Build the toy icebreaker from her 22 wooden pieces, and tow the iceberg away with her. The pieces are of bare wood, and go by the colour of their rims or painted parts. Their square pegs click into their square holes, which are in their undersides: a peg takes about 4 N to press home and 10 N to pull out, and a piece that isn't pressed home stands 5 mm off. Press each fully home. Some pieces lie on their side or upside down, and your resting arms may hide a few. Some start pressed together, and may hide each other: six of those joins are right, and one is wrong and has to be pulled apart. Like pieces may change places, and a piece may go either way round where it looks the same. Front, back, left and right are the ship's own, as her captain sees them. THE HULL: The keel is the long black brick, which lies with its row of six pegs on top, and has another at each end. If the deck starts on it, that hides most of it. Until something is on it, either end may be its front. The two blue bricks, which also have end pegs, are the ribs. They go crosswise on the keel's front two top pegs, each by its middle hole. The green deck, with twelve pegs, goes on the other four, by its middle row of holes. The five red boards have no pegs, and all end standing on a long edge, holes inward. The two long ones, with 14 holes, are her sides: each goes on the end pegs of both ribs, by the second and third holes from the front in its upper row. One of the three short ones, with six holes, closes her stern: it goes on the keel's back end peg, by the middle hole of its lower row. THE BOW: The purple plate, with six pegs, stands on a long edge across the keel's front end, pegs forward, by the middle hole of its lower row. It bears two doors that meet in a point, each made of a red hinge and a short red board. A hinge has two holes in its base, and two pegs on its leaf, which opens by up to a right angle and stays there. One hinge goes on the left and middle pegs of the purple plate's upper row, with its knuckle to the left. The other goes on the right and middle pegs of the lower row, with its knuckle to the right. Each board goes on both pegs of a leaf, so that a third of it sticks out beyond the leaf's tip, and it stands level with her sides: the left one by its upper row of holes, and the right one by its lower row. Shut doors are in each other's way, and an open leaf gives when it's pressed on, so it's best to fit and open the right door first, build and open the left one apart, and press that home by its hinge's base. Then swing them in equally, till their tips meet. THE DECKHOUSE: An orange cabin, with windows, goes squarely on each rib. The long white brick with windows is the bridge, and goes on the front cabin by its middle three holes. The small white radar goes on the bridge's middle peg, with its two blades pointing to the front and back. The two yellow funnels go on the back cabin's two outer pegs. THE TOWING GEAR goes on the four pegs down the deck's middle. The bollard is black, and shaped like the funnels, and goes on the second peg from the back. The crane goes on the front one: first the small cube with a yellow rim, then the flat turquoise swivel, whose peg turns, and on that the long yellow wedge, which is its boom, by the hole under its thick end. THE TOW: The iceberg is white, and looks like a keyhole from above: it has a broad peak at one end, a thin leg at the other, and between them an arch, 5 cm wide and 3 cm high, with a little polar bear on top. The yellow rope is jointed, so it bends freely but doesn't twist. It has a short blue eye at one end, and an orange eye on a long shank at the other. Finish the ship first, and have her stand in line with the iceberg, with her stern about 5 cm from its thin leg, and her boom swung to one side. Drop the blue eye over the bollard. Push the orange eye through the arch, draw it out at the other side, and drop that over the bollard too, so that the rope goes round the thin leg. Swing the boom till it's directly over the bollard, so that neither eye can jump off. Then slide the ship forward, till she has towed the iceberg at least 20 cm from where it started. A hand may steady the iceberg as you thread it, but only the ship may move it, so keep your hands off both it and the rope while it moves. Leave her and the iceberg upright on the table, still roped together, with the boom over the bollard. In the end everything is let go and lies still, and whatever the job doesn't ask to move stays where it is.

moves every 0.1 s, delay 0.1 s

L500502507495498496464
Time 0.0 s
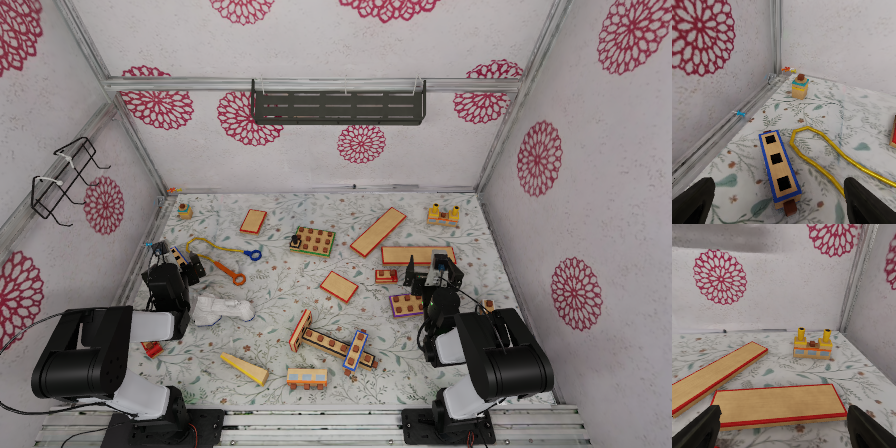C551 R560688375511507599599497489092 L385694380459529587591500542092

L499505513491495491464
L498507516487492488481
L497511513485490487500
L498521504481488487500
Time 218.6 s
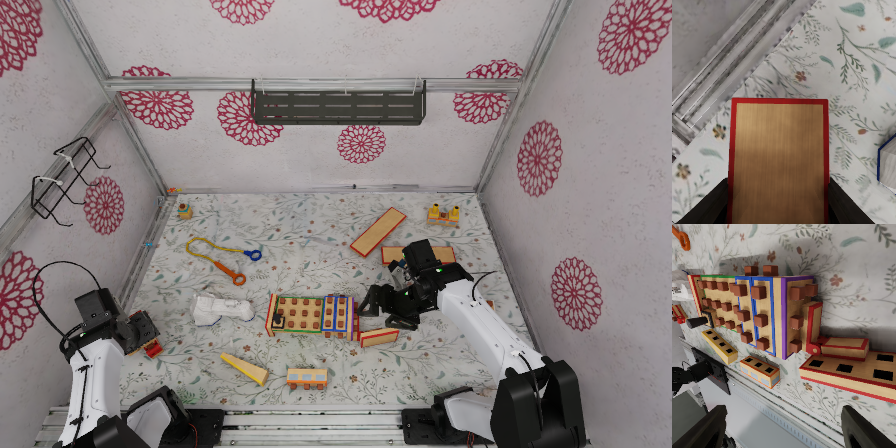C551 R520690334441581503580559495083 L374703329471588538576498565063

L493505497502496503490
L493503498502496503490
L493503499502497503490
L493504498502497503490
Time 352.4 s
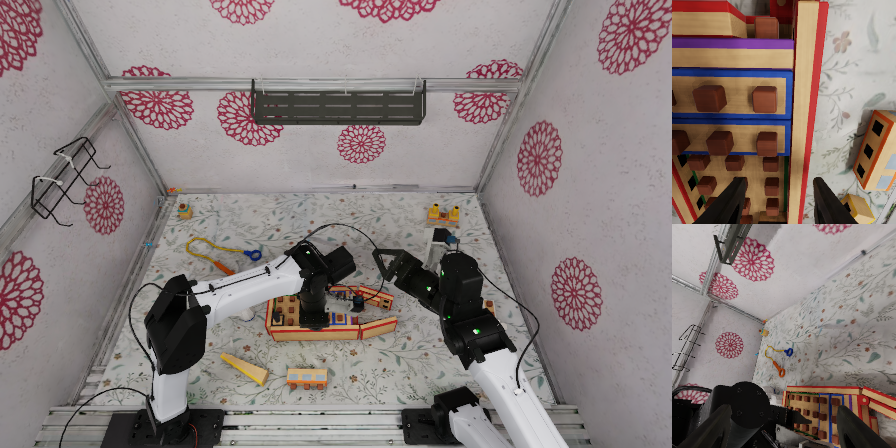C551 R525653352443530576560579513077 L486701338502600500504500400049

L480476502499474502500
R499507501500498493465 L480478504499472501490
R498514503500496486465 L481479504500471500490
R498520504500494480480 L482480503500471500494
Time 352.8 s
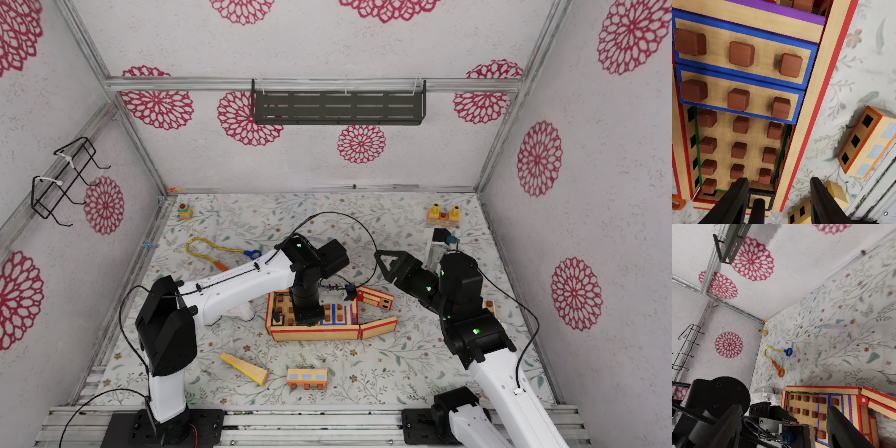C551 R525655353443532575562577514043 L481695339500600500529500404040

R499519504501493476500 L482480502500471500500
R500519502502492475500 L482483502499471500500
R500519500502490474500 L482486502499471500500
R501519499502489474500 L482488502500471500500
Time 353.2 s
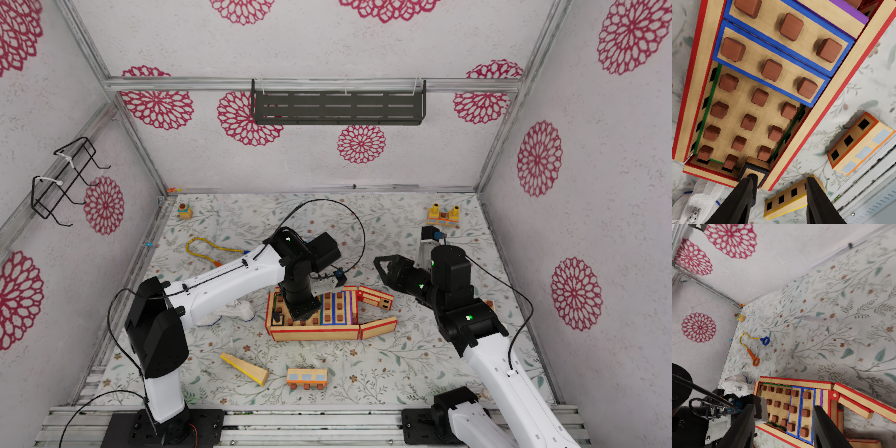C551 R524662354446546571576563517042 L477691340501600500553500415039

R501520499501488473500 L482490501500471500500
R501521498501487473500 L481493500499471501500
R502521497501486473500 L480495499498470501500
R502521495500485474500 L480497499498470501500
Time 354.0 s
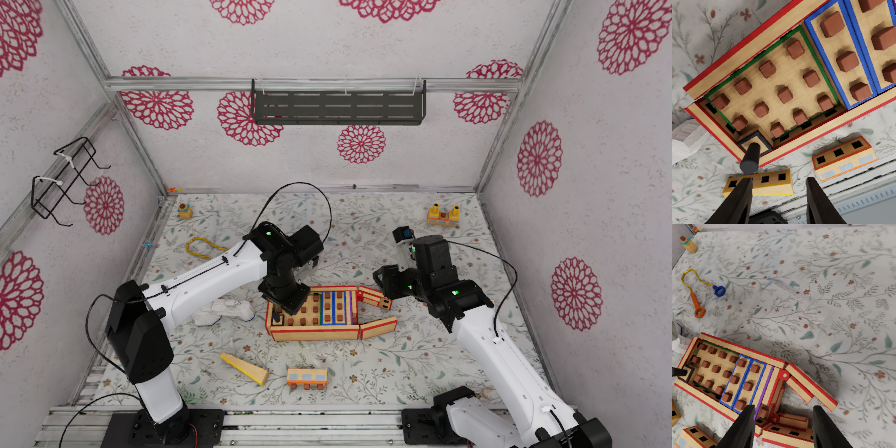C551 R526675354457570557589524538042 L469689340501600500588499452039

R503519490498480476500 L483504501499470500500
R504518490497480477500 L485506502500470499500
R505518489497479477500 L486508502500470499500
R505518488496478478500 L486510500500471499500
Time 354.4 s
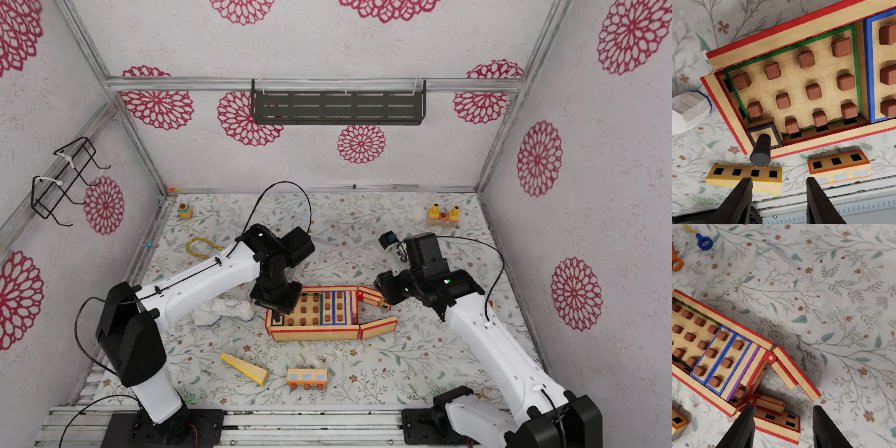C551 R526680353463579549585508552042 L465691340500600500597500474039

R505517487496478478500 L486510501501471499500
R506516487495477479500 L490506501501478499500
R506515486494477479500 L494502502501486499500
R507515486493476480500 L498499503501492499500
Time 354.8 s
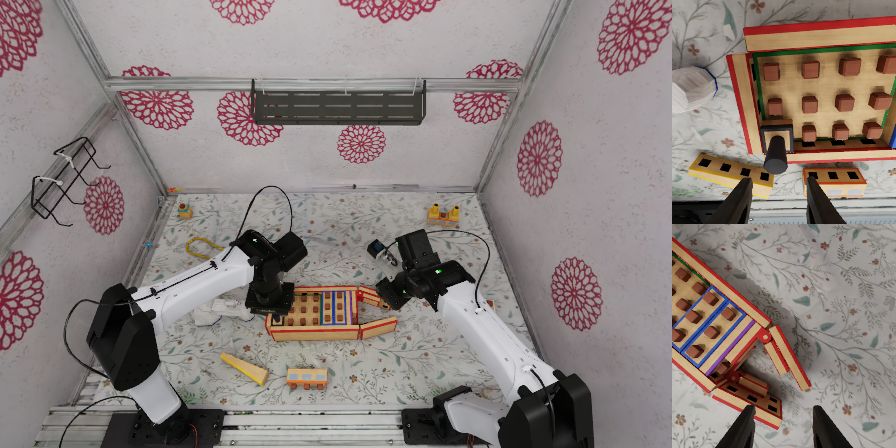C551 R528685351471588538572493569042 L461695340500600500600500498039

R506515484493476481500 L497499502501495499500
R507514483492475482500 L496499501500496500500
R507513483492475482500 L496499500500496500500
R508512483491474483500 L496499499
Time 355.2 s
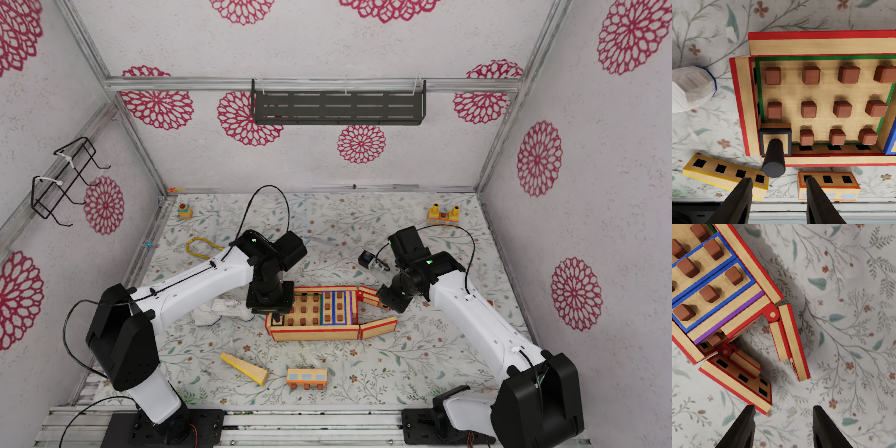C551 R530689349479594528554487583042 L461695341501600501600499501039

R508512482490474483500 L497499499
R509511481490474484500 L498499499
R509510480489473484500
R510509479488473485500
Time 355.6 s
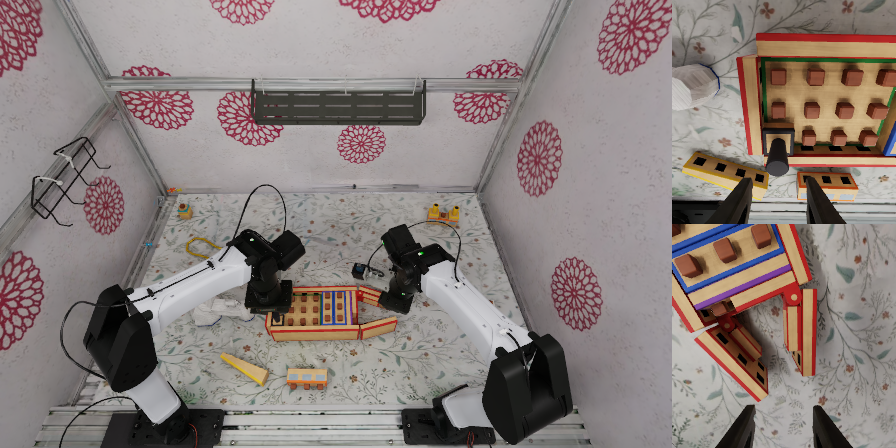C551 R531692347486597520535486593042 L461694341501600501600499503039

R510508479487473485500
R509512481489478488500
R508515483490483491500
R507516484492488493500
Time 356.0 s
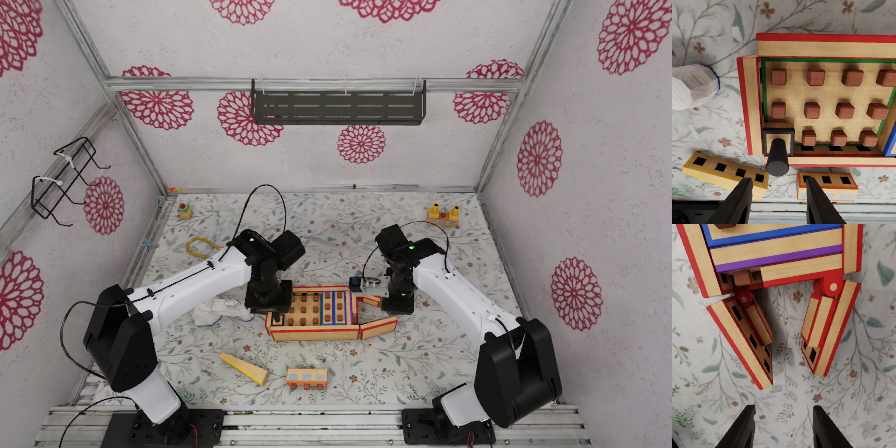C551 R532695345494599511512490599042 L461694341501600501600499503039

R506517484492491494500
R505518485492492494500
R504516487493493495500
R503516488494494496500
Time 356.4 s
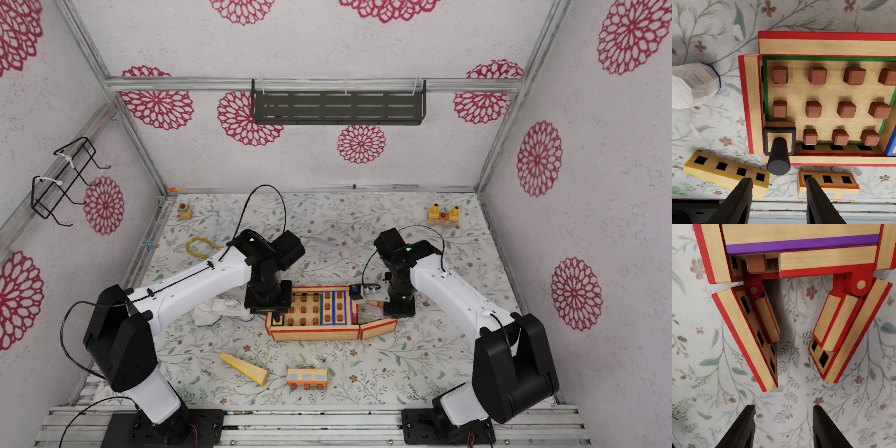C551 R533698343497600507504493600042 L460694340501600501600499503039

R504515488494494496500
R503513488494495496500
R503511489494496496500
R503509488494496496500
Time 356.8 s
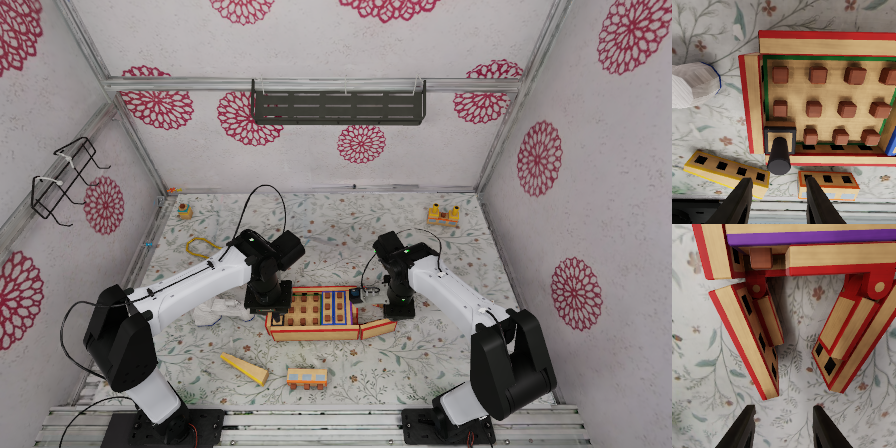C551 R533701343497600507502493600042 L460694340501600501600499503039

R503507488494497497500
R503507488494497497500
R503507487494497497500
R503507487494497497500
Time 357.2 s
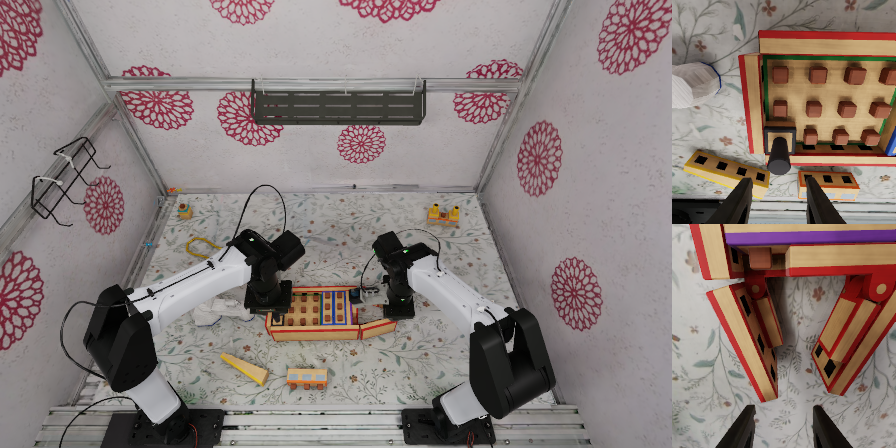C551 R533701343498600507501493600042 L460694340501600501600499503039

R503505488495498497500
R503503491496499498500
R503501493497500498500
R503501496
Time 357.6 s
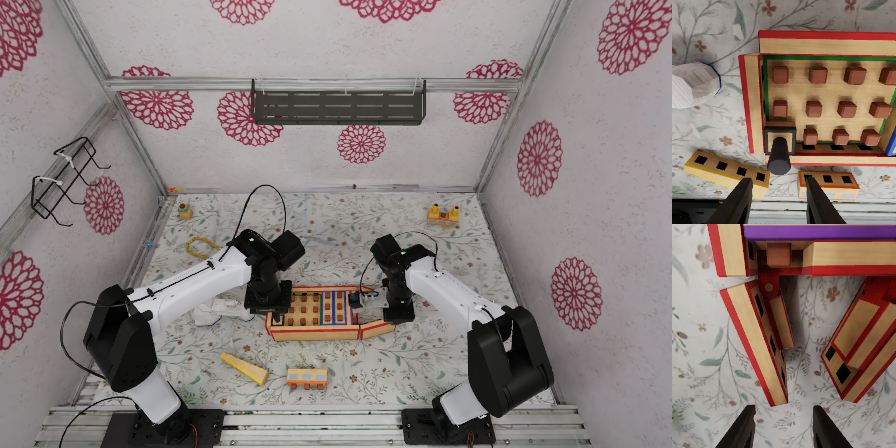C551 R534702341499600503499497600042 L460694340501600501600499503039

R502500497
hold
hold
hold
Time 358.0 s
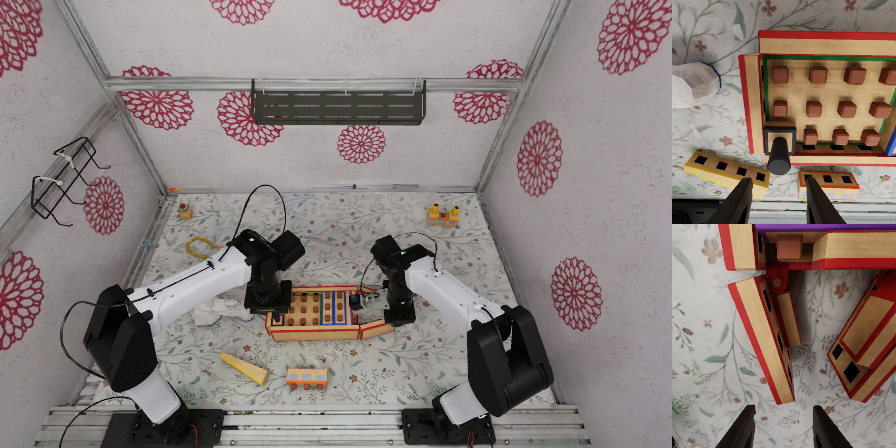C551 R534703340501600501499499600042 L460694340501600501600499503039

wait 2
R499506501
R499512501
R499517502
R497517505501499501500
R496513508
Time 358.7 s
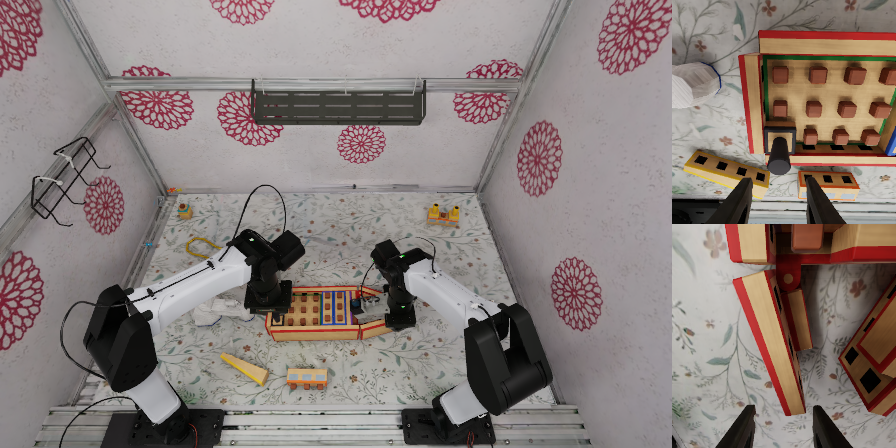C551 R535707338502600499499501600042 L460694340501600501600499503039

R496507512503500502500
R497503514503500502500
R498501515503500502500
R498499517503500502500
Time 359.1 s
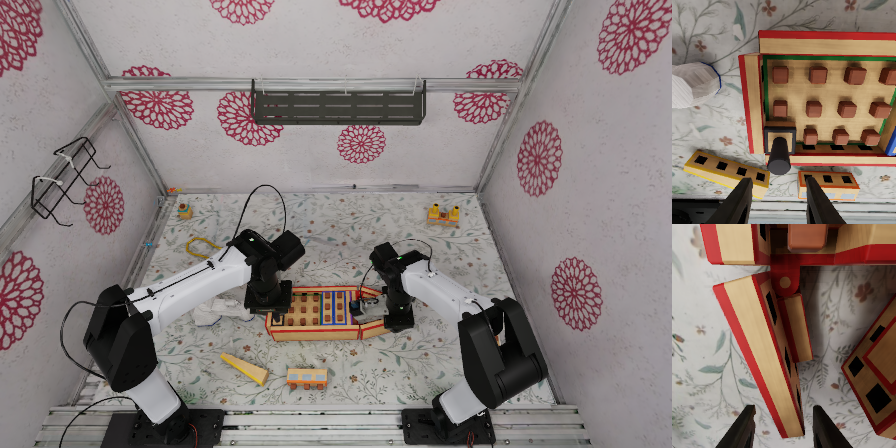C551 R535710339502600498498502600042 L460694340501600501600499503039

R497497519504500502500
R496495521504501502500
R497495518504501502500
R498495515504501502500
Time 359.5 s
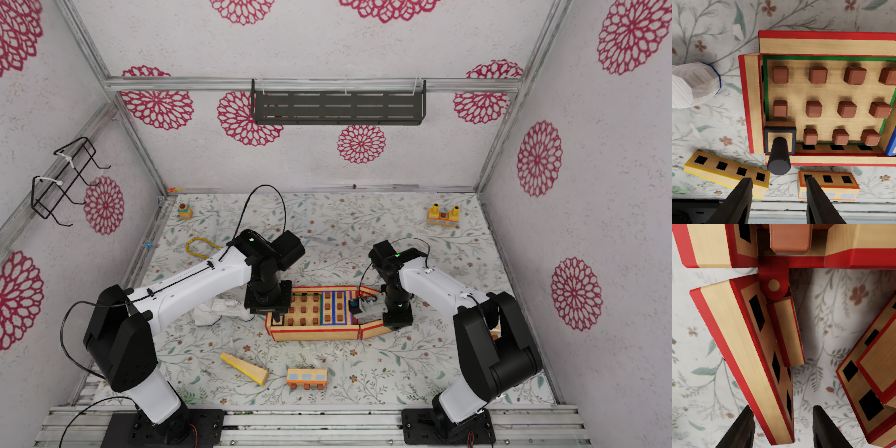C551 R534710342502600498498502600042 L460694340501600501600499503039

R499496511504501502500
R499496511504501502500
R499496511504501502500
R499496511504501502500
R498496510503500502500
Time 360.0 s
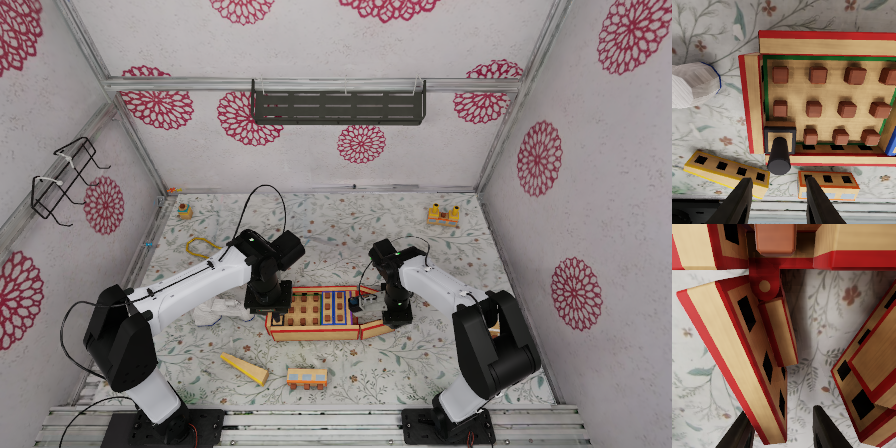C551 R534710342502600498498502600042 L460694340501600501600499503039

R498496508503500502500
R498497506
R498498504
R498499503
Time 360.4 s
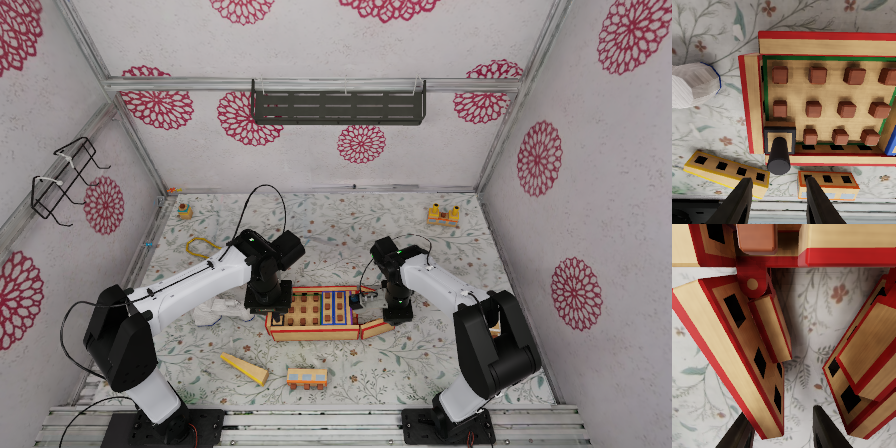C551 R535709344501600500498500600042 L460694340501600501600499503039

R498499503
R498499503
R498499502
R498499501
hold
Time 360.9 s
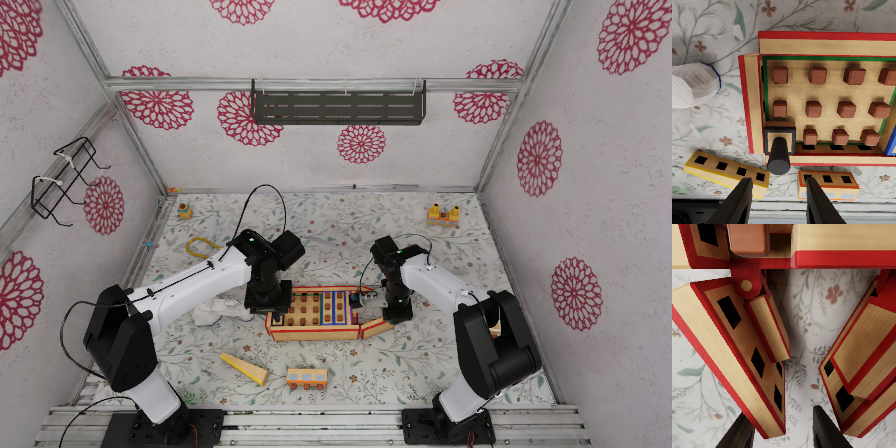C551 R534709344501600501498499600042 L460694340501600501600499503039

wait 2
R499494499
R498488498
R499483497
R500480494
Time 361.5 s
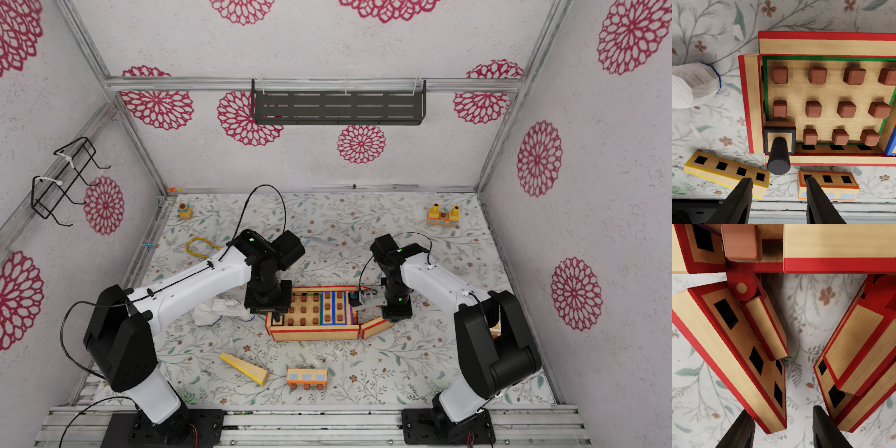C551 R534707346500600503498497600042 L460694340501600501600499503039

R502479491
R503481487496499498500
R506490489495500497500
R506499492494500497500
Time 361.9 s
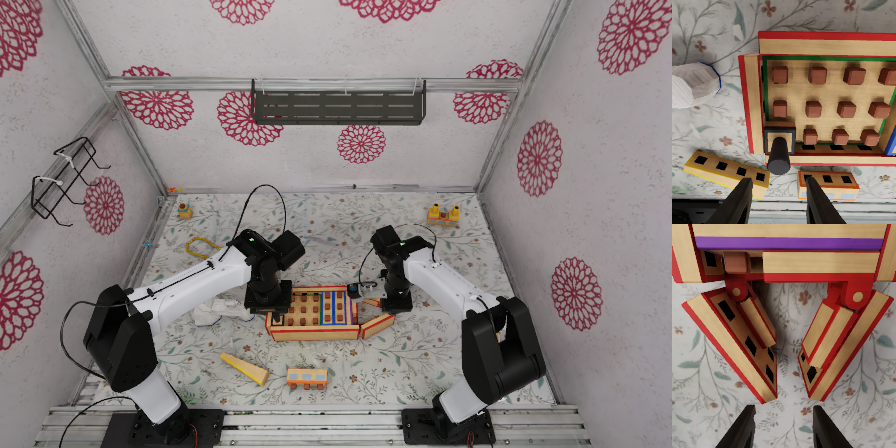C551 R533701348498600507498493600042 L460694340501600501600499503039

R506504495494500497500
R506507496494500497500
R506509497493500497500
R507510498493500497500
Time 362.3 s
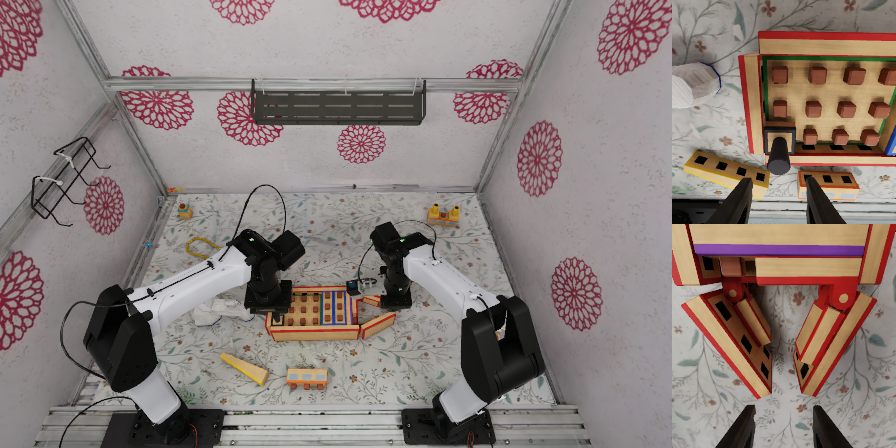C551 R532700349498600506499494600042 L460694340501600501600499503039

R506510499494500497500
R505509497495499497500
R504507495495499498500
R504506495495499498500
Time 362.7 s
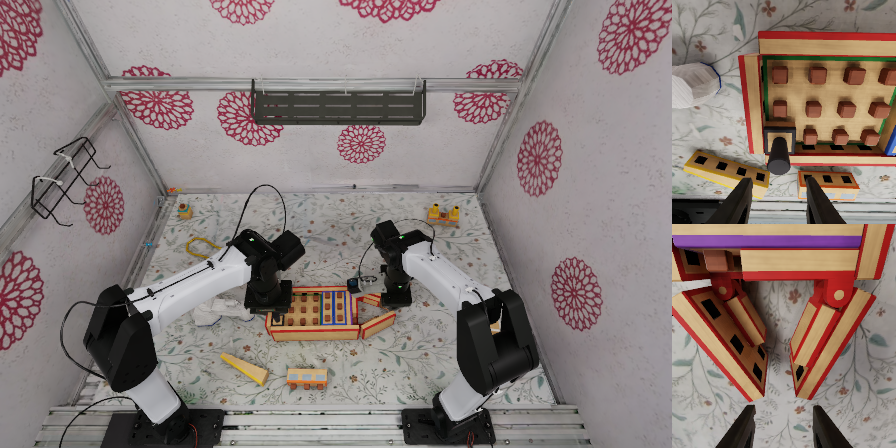C551 R533701351498600505499495600042 L460694340501600501600499503039

R504506494495500498540
R504507493495500498540
R504507492495500498531
R504506493495500498510
